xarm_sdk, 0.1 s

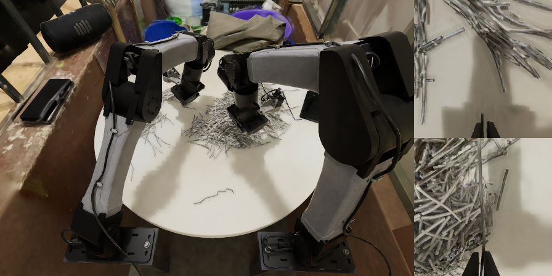R 308 -112 74, 8 -17 -98, -85 -53 2, 6. L 463 97 34, 10 26 -96, 80 -60 -8, 6. Camera -79 -12 578, 58 3 -81, 4 -100 -2
right.set_servo_cartesian([307.9, -112.4, 74.3, 178.9, -10.8, -58.0])
right.set_gripper_position(59)
left.set_servo_cartesian([462.5, 97.0, 34.1, -175.0, -15.4, 51.6])
left.set_gripper_position(57)

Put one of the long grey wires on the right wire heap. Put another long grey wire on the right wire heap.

right.set_servo_cartesian([344.8, -112.1, 85.1, 179.4, -11.7, -46.6])
right.set_gripper_position(0)
left.set_servo_cartesian([467.6, 95.8, 76.6, -178.7, -17.0, 45.7])
left.set_gripper_position(0)
